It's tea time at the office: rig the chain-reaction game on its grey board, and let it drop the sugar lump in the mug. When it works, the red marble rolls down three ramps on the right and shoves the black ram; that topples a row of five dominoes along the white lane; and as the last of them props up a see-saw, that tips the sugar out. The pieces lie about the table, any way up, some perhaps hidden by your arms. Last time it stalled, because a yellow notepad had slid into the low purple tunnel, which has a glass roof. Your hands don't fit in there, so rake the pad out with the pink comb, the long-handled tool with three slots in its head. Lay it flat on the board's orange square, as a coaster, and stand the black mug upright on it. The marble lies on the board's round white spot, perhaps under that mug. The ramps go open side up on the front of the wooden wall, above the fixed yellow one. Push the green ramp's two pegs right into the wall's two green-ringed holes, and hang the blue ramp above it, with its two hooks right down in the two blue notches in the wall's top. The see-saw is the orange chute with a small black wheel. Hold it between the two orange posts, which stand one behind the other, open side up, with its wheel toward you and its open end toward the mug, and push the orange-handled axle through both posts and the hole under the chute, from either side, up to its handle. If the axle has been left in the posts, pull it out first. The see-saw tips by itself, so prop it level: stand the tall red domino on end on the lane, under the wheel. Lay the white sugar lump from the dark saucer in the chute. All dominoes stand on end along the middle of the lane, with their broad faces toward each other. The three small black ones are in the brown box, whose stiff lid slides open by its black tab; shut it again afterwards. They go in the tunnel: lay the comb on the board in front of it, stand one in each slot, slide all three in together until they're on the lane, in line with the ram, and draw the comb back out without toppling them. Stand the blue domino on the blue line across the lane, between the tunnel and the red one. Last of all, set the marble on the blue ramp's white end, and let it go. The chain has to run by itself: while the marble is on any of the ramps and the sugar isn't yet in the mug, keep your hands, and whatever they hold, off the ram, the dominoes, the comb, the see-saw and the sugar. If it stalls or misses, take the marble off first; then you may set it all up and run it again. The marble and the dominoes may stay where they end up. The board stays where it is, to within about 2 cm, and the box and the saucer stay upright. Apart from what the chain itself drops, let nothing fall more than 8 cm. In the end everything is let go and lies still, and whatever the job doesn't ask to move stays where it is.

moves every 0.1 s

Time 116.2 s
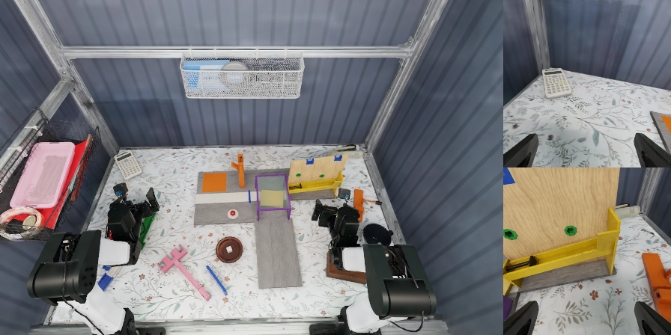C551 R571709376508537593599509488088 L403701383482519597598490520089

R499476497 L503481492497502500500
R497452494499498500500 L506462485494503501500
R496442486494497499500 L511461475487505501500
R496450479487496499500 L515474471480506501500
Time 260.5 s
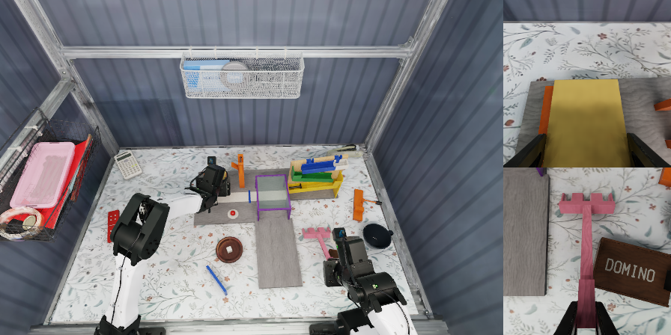C551 R562707320498586550600500504014 L466723409498564577600502501073

L491506505501497500500
L496507503
L499506502
L498507501
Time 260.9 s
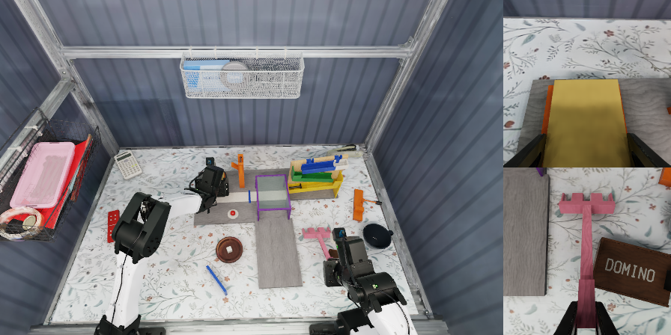C551 R562707320498586550600500504014 L465726410497564577600502503073

L498506500
L498507499
L497510498499499501500
L497510497
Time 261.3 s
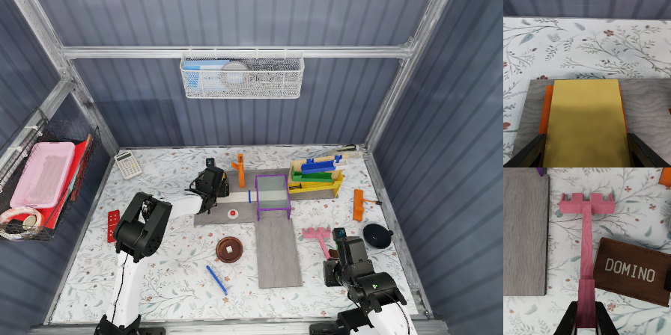C551 R562707320498586550600500504014 L465727410497564577600501503073

L497508497
L497504498
L497502498
L497502498
L498502498
L498502498
L498503498
L498502498
L498502498
L498502498
L498502498
L498502498
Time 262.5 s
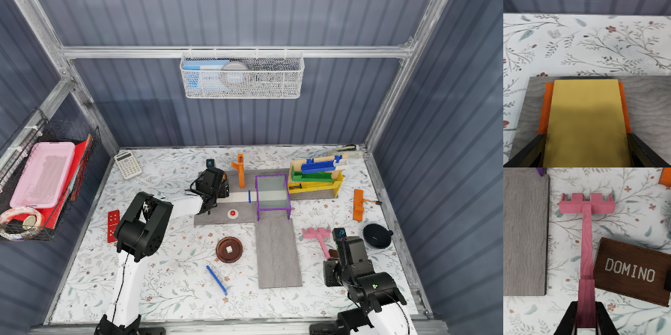C551 R562707320498586550600500504014 L465728410496564577600502503073

L498502498
L498502498
hold
hold
hold
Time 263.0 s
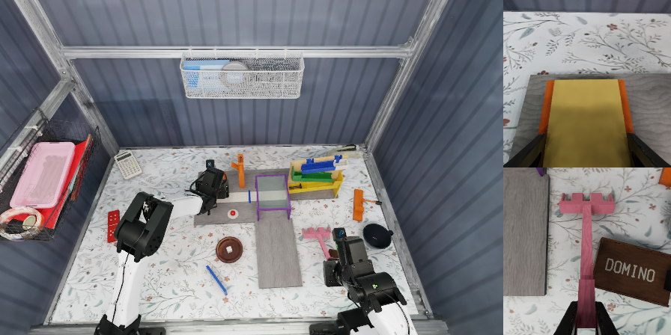C551 R562707320498586550600500504014 L464728410496564576600502503073

L499500499500500500516
L499500499500500500516
L500499500500500500511
hold
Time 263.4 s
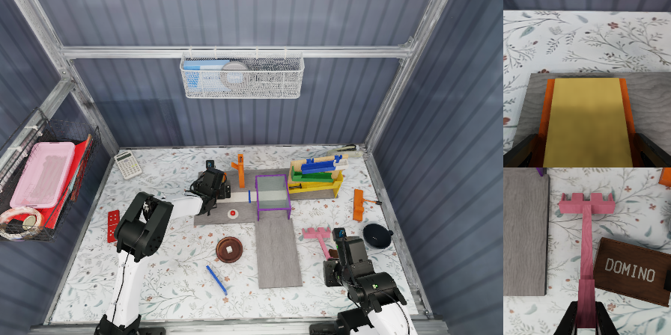C551 R562707320498586550600500504014 L464729410496565576600502504088

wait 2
R500485497497504497490
R500470494493508494490
R500459493492511491490
R484454495500513490490 L504485491501501499500
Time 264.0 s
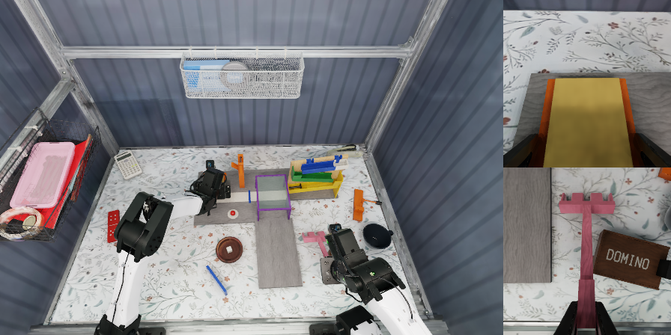C551 R559700317503591541600495504014 L464729409496565576600502504088

R469453496508515488490 L506473481
R461467496515514491490 L505473478
R467482500520517496490 L503474482
R474493503524518500490 L505479487
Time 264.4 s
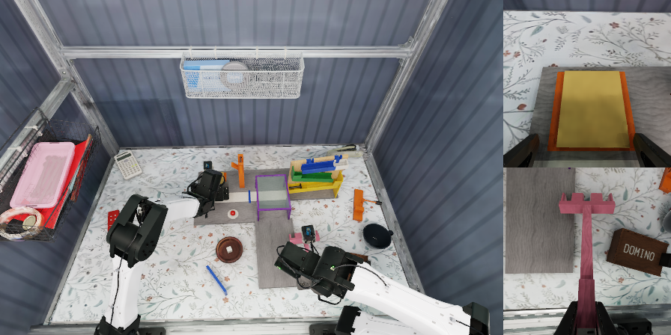C551 R543695313514589544598482505014 L463725404495565576600503504088

R481492505522515502490 L504487489501500500500
R476496506523511506490 L504489493
R471500505525508509490 L506486497
R467503503526504510490 L507485498503501499500
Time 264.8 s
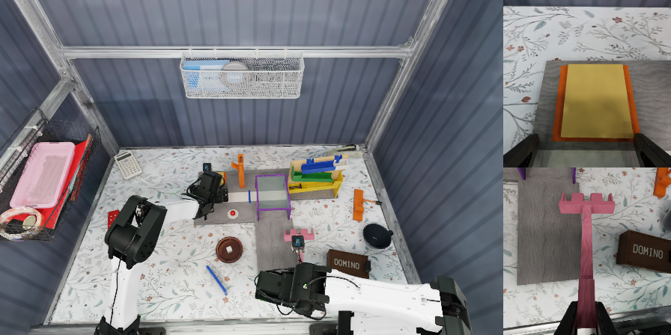C551 R537697311517582554598481497014 L462726403494566575600504505088

R466510503527500512490 L507485498503501499500
R469513504528498514490 L507485498503501498500
R475518505528494515490 L507485498503501498500
R477517507526492514490 L507485498503502498500
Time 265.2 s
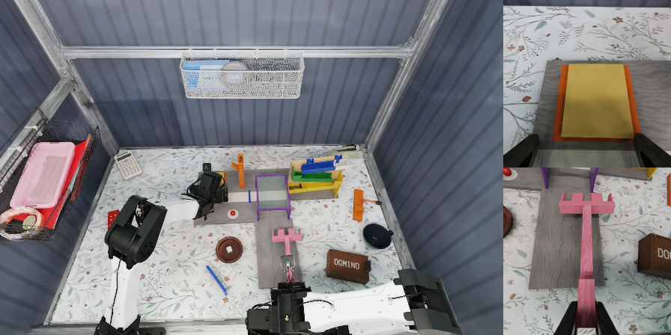C551 R529707308510569572599485501014 L462726403494566575600504505088

R480512508522492514490 L507485498503502499500
R481506511517495513490 L507485499503502499500
R483503511514498513490 L508484499503502498500
R486501511511499511490 L508483499503502498500
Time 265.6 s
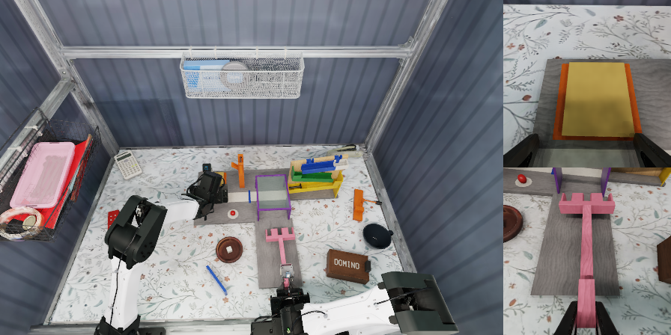C551 R527714309502562578600492504014 L462726402493566575600504505088

R489500510510499508490 L508484499503502498500
R490498510509500507490 L508484499503502498500
R491497510509499506490 L508484499503502498500
R492497510508500505490 L508484499503502498500
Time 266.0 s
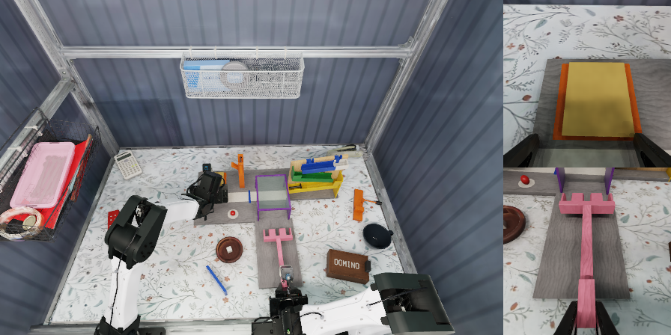C551 R526717310499561580600496504014 L462726402493566575600504505088

R494497510508499504490 L508484499503502498500
R493496509508500504490 L507485500503502499500
R494494508508499503490 L505490500
R494491508508500503490 L503497499
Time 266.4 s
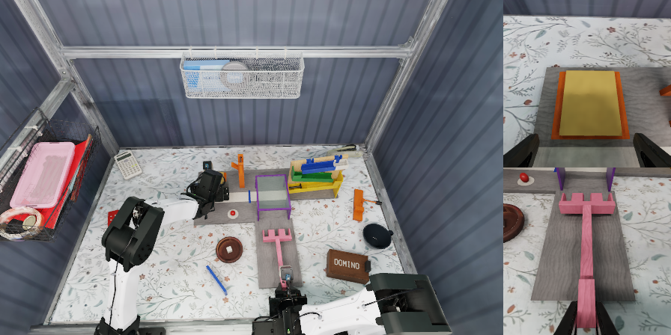C551 R525720311498560580600497505014 L463722402495564577600502504088

R495489507508500503490
R496489507508500502490 L501502499
R497489507508500502490
R497489507508500502490
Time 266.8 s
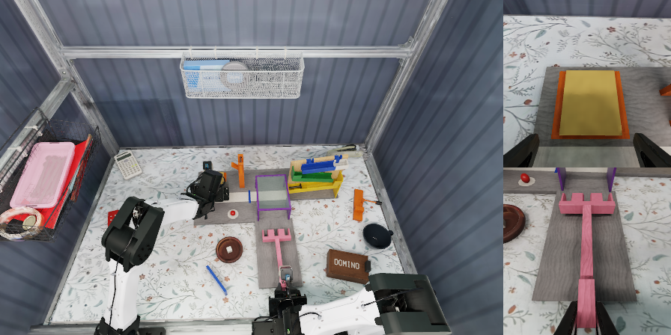C551 R525720311498560580600498505014 L463722402495564576600502504088

R496489507508500502490
R496489507508500502490
R497489507508500502490
R497489507507500502490
R497489507507500503490
R497489507507500502490
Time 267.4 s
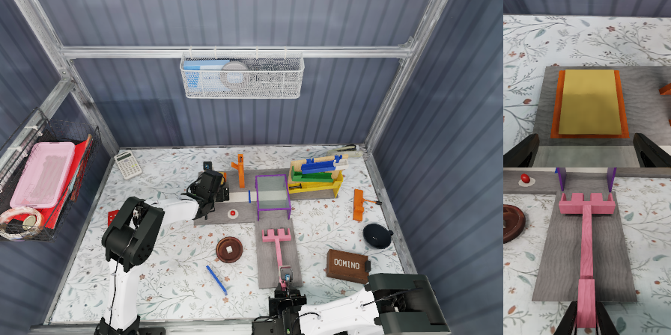C551 R525720311498560580600498505014 L464722402495564576600502504088

R497488507507500502490
R496488507507500502490
R496488507507500502490
R496488507507500502490
R496488507507500502490
R496488507507500502490
R496489506507500502490
